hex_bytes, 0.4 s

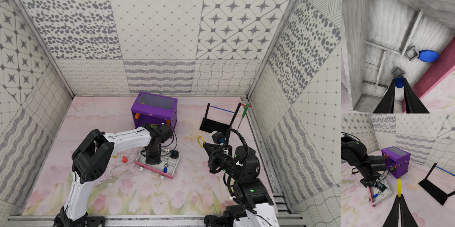R 145 648 360, -53 31 79, 83 -2 56, 4. L -75 864 396, 0 100 0, -4 0 -100, 18. Camera 884, 0 78 63, 100 -1 0

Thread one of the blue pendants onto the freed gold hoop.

71366B6716EA8F082BFFF6EF8126087F381F769DB5
